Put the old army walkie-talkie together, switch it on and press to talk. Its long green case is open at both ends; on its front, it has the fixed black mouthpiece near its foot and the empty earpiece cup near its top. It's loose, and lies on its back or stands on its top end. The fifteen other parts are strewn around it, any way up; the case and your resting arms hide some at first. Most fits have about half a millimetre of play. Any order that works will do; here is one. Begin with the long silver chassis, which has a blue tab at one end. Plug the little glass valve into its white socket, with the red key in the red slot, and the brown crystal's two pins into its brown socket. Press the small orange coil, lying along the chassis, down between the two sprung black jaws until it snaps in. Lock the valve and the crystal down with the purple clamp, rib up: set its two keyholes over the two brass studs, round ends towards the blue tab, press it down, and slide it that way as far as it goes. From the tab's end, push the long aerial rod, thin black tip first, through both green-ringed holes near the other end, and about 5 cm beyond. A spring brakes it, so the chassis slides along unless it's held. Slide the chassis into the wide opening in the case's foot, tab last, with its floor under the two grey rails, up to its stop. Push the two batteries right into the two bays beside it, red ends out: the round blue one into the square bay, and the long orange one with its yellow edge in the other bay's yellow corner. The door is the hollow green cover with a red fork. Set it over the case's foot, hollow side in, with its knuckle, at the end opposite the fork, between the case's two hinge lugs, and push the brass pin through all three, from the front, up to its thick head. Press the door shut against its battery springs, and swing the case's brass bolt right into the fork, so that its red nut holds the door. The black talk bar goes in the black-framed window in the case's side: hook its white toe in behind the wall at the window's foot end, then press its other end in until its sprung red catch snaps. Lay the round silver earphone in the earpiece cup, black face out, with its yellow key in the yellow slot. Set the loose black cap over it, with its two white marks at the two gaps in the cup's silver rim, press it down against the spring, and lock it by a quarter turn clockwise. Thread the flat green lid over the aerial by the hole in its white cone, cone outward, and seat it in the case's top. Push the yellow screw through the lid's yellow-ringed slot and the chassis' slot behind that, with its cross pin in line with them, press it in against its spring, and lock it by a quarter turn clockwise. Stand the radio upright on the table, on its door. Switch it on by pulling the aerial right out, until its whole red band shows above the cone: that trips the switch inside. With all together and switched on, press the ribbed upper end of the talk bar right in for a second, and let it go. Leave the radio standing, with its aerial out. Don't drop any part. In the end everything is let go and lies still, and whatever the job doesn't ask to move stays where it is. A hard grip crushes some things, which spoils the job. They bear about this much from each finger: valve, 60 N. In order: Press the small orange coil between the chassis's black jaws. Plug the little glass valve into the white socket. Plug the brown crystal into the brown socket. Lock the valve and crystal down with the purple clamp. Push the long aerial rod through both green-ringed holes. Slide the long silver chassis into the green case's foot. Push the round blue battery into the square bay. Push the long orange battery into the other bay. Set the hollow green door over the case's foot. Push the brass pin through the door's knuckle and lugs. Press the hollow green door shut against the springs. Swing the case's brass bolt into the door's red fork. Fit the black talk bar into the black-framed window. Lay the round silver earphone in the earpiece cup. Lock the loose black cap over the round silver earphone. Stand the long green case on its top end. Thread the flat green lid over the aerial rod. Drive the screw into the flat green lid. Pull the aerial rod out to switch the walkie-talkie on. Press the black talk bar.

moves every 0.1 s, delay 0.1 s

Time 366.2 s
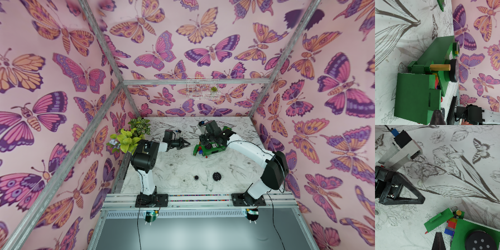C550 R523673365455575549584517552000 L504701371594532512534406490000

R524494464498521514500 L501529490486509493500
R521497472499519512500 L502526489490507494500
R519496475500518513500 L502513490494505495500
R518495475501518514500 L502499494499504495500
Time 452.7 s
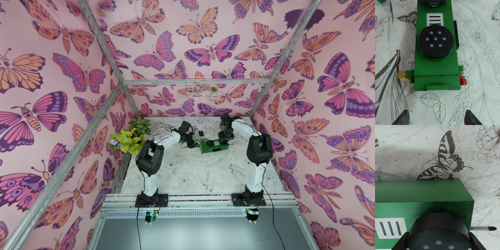C550 R573703380500600505598499519059 L520694370569571512516502401056

hold
hold
hold
hold
hold
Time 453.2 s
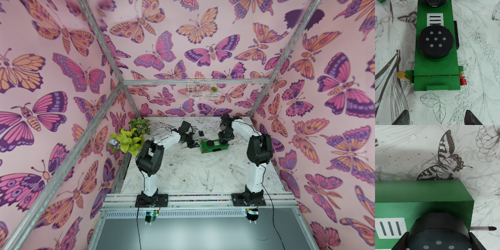C550 R573703380500600506598499519059 L520694370569571512516502401056

hold
hold
hold
hold
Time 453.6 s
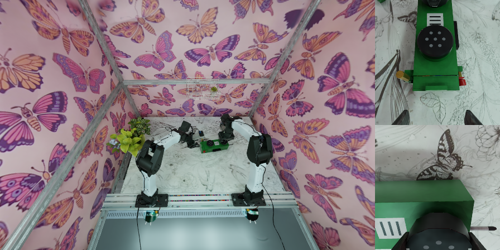C550 R573703380500600505598499517059 L520694370569571512516502401056

hold
R501500500499500500514 L490499489503499503500
R503500500499500500512 L480498478505497506500
R503499500500500500511 L472495470508496508500
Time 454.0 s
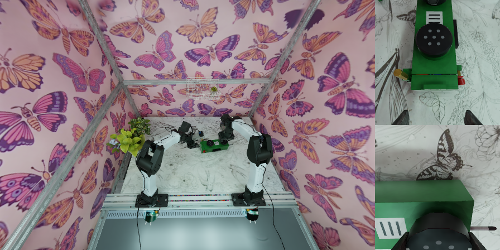C550 R573703380500600505599499514070 L518697366567574511517500401056

R502498501501497500500 L471484471512496508500
R501497502501495500500 L472481474514496508500
R500495504502494500500 L472486475513496509500
R500494505502493500500 L470491474512495510500
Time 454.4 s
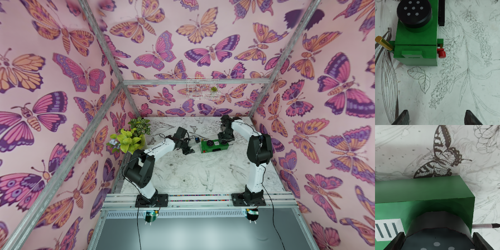C550 R574704378500600504599499512070 L508693355560577520520510403056

R500494506502493500500 L468493473512495511500
R500494505502494500500 L468493472511495511500
R500484505502495500500 L466494471511495511500
R500475503502498500500 L465495471510495511500
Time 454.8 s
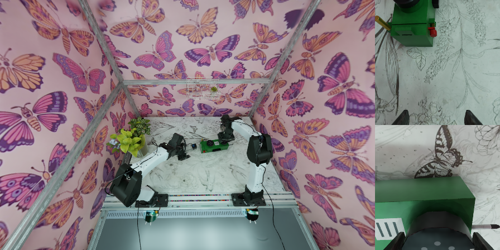C550 R574703379500600504599499515070 L500690346553579531523522405056

R500469501 L465497470509494512500
R500473497500504500522 L464498470509494512500
R499477495499507500522 L463499470509494513500
R499481494499509500511 L461500470508493513500
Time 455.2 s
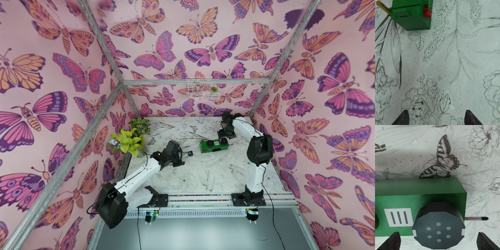C550 R573696380500600506599499514091 L491688335544580541523534409056

R499484495499515501500 L471502481505494510500
R499486496499519501500 L480504490502494508500
R498489497500524501500 L488506498500495505500
R498492497500526501500 L492505499500496504500
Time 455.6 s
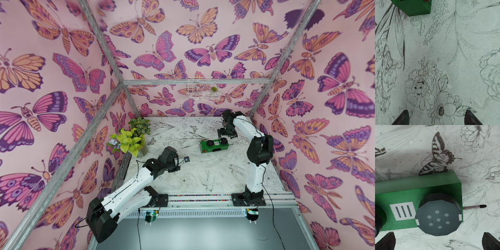C550 R574692380500600505600500499091 L485687330537581546523540411056

R497494497499528501500 L494504499500497502500
R496494498500528501500 L496503499
R496494499500529501500 L497502499
R495496498500529501500
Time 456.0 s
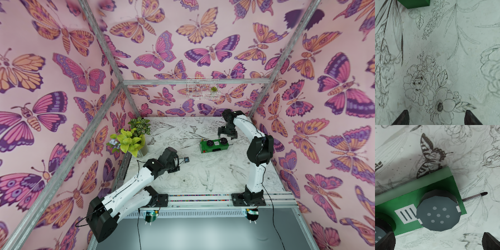C550 R574691379501600504596500473091 L484689330535582546524540411056

R495496498499529501500
R495497499499528501500
R495497499499528501500
R495499499499528501500
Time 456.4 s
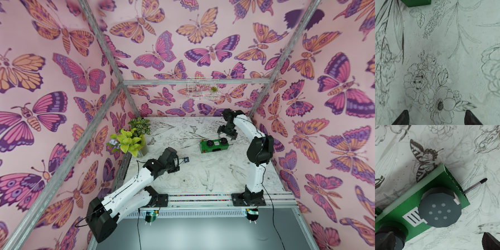C550 R573689378501600504586501448091 L483688330535581547525540412056

R494501498498529501500
R494501498498529501500
R495501498498529501500
R495501498498528500500
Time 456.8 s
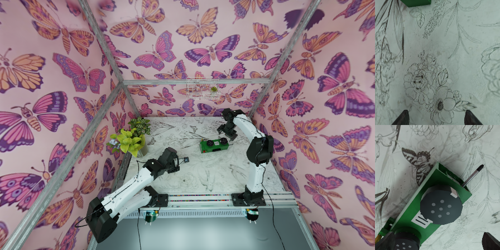C550 R572689378501600504569502427091 L483688330535581547525540412056

R495501498498528500500
R495501499498528500500
R495502499498528500500
R496503499499528501500
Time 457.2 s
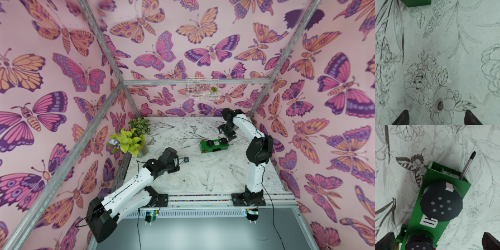C550 R571688378502600503547502412091 L483688330535581547525540412056

R496510499498526501500
R496516499498524500500
R496523498498518500500
R496525498498512500500
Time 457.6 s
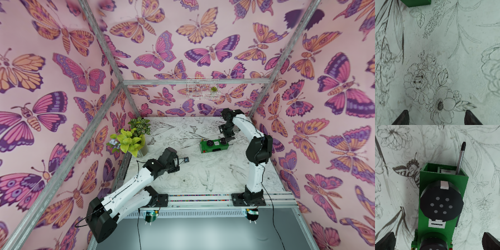C550 R571691377501600502526501404091 L483688330535581547525540412056

R496523500499507500500
R496518502501504500500
R496516502501503500500
R497515501
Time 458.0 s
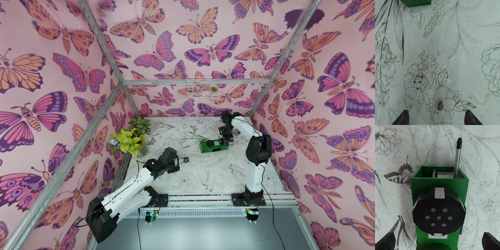C550 R570696377501600501521500402091 L483688330535581547525540412056

R497513501
R497513500500502499500
R497513499
R497511499
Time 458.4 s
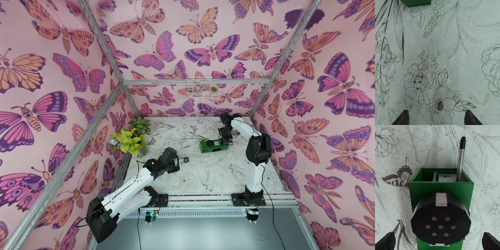C550 R570699378501600502520501402091 L483688330535581547525540412056

R498509498
R498507498
R499507497
R499507497
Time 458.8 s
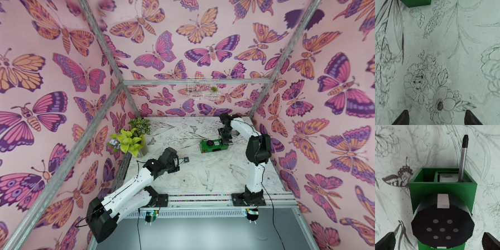C550 R570699378501600502519502402091 L483688330535581547525540412056

R499507497
R499506497
R500504498
R501503499
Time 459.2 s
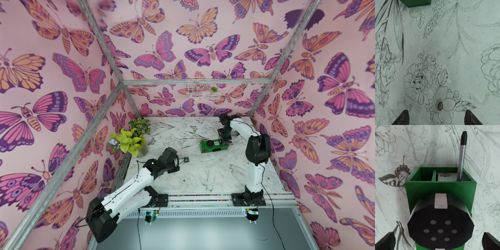C550 R569701377501600501519501402091 L483688330535581547525540412056

hold
hold
hold
hold
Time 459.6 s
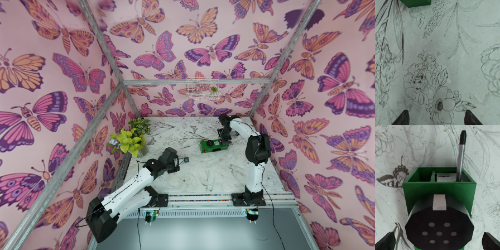C550 R569701377502600501519501402091 L483688330535581547525540412056

hold
hold
hold
R501509500
R502517501499501500500
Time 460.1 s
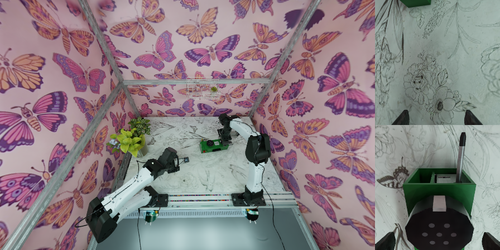C550 R570702377502600501519501402091 L483688330535581547525540412056

R502518501
R502517504
R502513504
R502511504
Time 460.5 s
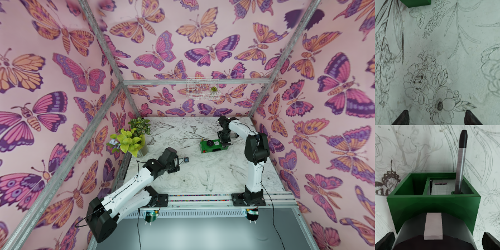C550 R570708376503600499519498402091 L483688330535581547525540412056

R501509504
R501509504
R501508504
R502509504
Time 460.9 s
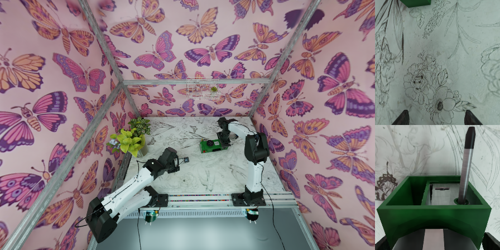C550 R570711376503600499519499402091 L483688330535581547525540412056

R502509504
R502507503
R501504503
R501501503
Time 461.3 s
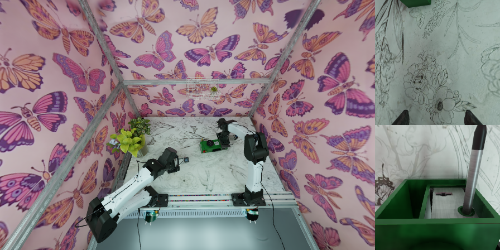C550 R570714377503600500519499402091 L483688330535581547525540412056

R502500502
R502499502
R502499501
hold
R501499500500501500460
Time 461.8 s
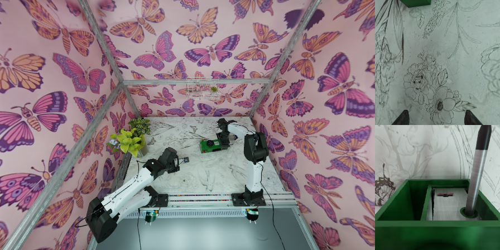C550 R570714377502600500519500402091 L483688330535581547525540412056

R501499500500501500460
R501500499500501500460
R501499499500501500460
R501500499499501500460
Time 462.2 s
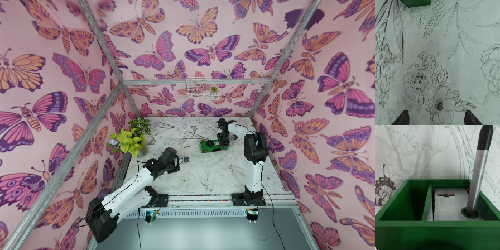C550 R570714377502600500519500402072 L483688330535581547525540412056

R501499499500501500460
R495490506501494495490
R489481512502488490490
R485474520504482486490
R480470523506477484490
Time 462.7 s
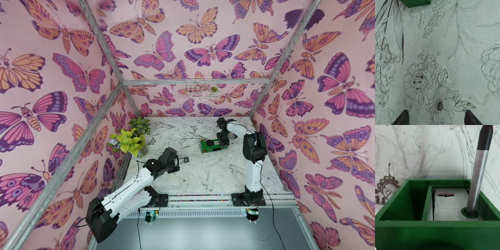C550 R569711380509600500525498403072 L483688330535581547525540412056

R476470522507475486490
R475469520506474488490
R475467517506473488490
R475466515506472488490
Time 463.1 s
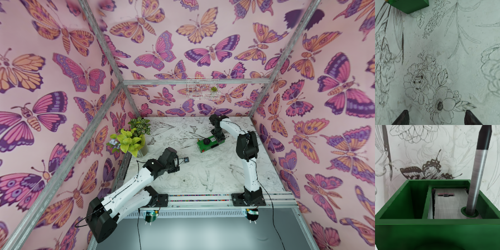C550 R561707388519598509545500411072 L483688330535581547525540412056

R473464513507471488490
R471463511508471489490
R470462510509471489490
R470460510510471490490
